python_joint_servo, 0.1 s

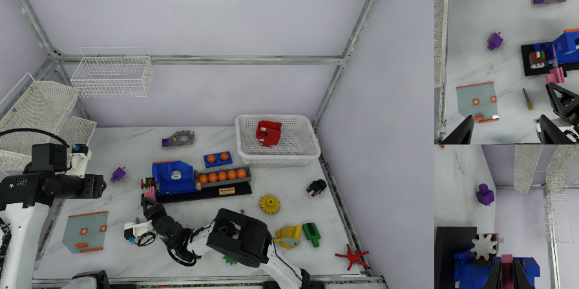R joints 70 129 64 60 31 -88, 277 196 112, 78 62 -6, 5 4 100, 13. L joints 7 64 80 -75 4 6, 249 323 267, 51 -1 -86, -1 -100 0, 71. Camera -120 -41 891, 65 -2 -76, -2 -100 1
right.servo_j([1.221, 2.245, 1.125, 1.049, 0.543, -1.530])
right.gripper.move(0.013)
left.servo_j([0.114, 1.113, 1.391, -1.309, 0.064, 0.099])
left.gripper.move(0.071)

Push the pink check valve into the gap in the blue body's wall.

right.servo_j([1.197, 2.258, 1.146, 1.120, 0.546, -1.569])
right.gripper.move(0.000)
